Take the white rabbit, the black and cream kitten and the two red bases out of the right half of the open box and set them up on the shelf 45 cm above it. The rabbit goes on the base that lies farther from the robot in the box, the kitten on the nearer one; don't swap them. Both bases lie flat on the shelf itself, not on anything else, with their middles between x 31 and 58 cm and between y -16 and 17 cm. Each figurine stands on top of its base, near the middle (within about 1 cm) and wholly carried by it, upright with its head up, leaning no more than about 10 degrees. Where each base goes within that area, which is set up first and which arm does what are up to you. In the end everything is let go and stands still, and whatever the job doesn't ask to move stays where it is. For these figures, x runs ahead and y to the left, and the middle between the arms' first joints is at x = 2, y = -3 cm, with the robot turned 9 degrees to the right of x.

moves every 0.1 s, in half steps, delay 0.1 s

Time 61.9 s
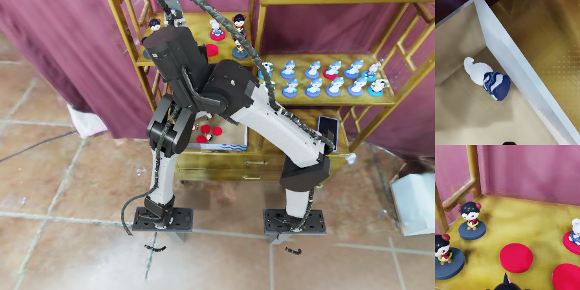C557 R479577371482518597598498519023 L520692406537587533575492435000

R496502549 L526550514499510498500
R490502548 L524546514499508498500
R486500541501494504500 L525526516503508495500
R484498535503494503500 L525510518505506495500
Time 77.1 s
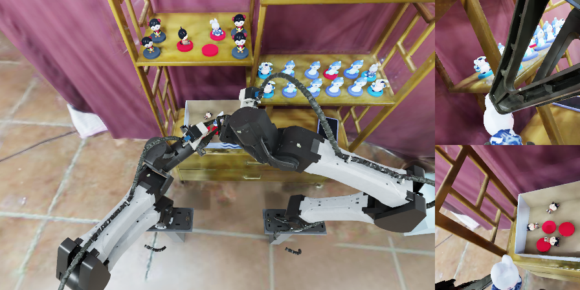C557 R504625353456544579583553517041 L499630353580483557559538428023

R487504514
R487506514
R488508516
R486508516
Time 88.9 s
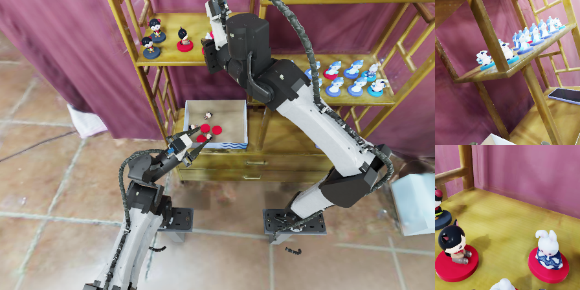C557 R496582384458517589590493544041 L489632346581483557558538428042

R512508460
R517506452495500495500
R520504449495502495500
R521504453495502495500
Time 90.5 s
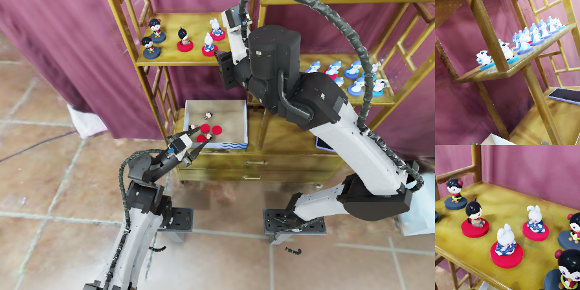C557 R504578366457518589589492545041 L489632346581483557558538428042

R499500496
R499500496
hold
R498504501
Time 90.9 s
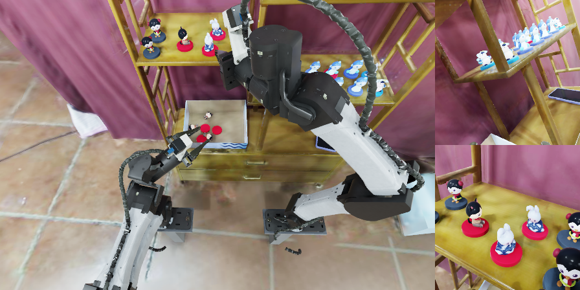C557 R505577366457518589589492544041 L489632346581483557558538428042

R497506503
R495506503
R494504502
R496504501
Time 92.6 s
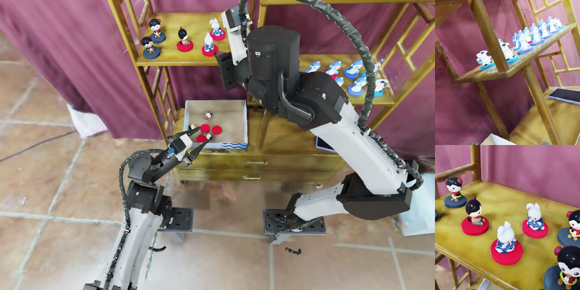C557 R504578366458519589590492544041 L489632346581483557558538428042

done
